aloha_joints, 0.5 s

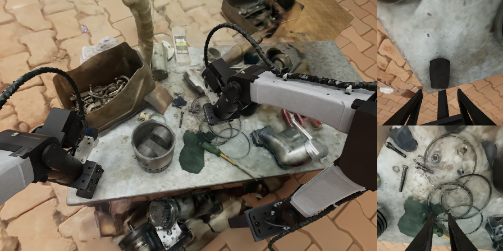R joints 22 102 69 -49 3 20, 331 -194 66, 17 1 -99, 2 -100 0, 27. L joints -23 86 52 -52 0 4, 236 213 62, 7 -4 -100, -45 -89 0, 63. Camera 53 46 623, 43 -24 -87, -27 -96 13
[-0.405, 1.498, 0.916, -0.910, 0.007, 0.067, 0.68, 0.376, 1.776, 1.213, -0.847, 0.054, 0.349, 0.29]

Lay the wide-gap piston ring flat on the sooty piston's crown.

[-0.405, 1.498, 0.916, -0.911, 0.008, 0.067, 0.69, 0.376, 1.776, 1.205, -0.845, 0.053, 0.348, 0.28]
